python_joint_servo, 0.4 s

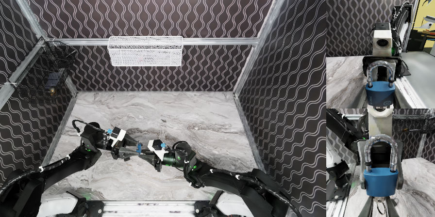R joints 49 71 24 44 -29 1, 180 23 217, 21 98 -5, 98 -21 -5, 18. L joints -24 74 31 40 78 1, 187 41 250, -20 -98 -1, -98 20 4, 37. Camera -121 -66 892, 63 0 -78, 0 -100 0
right.servo_j([0.856, 1.237, 0.411, 0.761, -0.508, 0.011])
right.gripper.move(0.018)
left.servo_j([-0.425, 1.288, 0.541, 0.698, 1.353, 0.013])
left.gripper.move(0.037)

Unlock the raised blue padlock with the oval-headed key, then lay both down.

right.servo_j([0.871, 1.284, 0.362, 0.821, -0.457, 0.066])
right.gripper.move(0.000)
left.servo_j([-0.430, 1.281, 0.547, 0.698, 1.342, 0.024])
left.gripper.move(0.000)
